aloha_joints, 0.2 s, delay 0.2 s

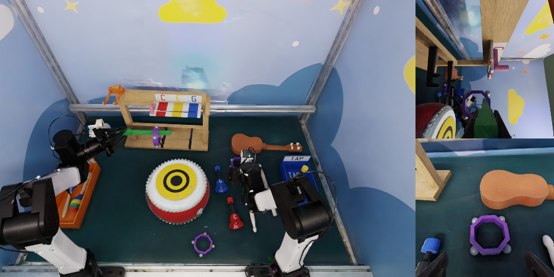R joints 18 100 30 39 10 9, 403 -209 56, 87 9 -49, 7 -100 -6, 87. L joints 12 96 49 47 64 -90, 428 235 251, 60 -80 0, 0 0 100, 18. Camera -130 -60 893, 64 -1 -77, 0 -100 1
[0.212, 1.679, 0.856, 0.823, 1.116, -1.578, 0.19, 0.309, 1.741, 0.519, 0.689, 0.173, 0.159, 0.91]

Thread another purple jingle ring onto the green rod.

[0.212, 1.679, 0.856, 0.823, 1.116, -1.578, 0.00, 0.288, 1.779, 0.499, 0.742, 0.147, 0.086, 0.90]
